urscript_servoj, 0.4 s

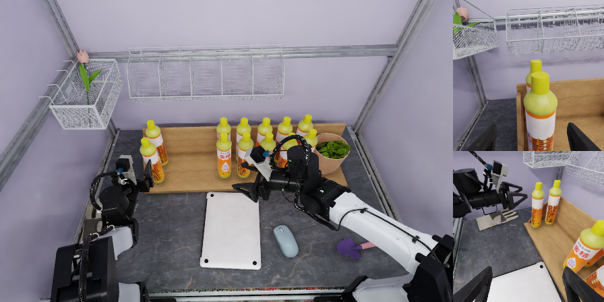R joints 35 79 59 -1 -33 -11, 297 12 281, 34 89 -30, 93 -36 -1, 75. L joints 11 80 22 60 14 2, 395 339 220, 100 -5 3, -5 -100 -4, 73. Camera -118 55 898, 64 -1 -77, -1 -100 0
servoj([0.6106, 1.3743, 1.0348, -0.0219, -0.5695, -0.1982]) # right
rq_move(49) # right
servoj([0.1988, 1.3915, 0.3907, 1.0422, 0.2459, 0.0429]) # left
rq_move(56) # left

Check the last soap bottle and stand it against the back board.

servoj([0.1973, 1.3912, 0.3558, 0.9409, 0.2691, 0.0445]) # left
rq_move(55) # left
